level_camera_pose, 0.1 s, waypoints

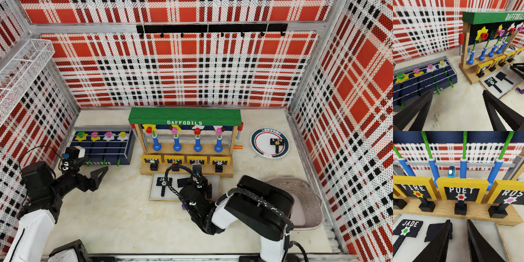R -7 801 434, -5 33 94, 100 0 6, 30. L -362 687 422, 45 35 82, 88 -1 -48, 92. Camera 877, -1 77 64, 100 1 0
R498700358495533594600500506030 L409672355545535582588499452092

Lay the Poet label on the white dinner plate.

R498700359496533594600500505030 L410672356544535583588499453093
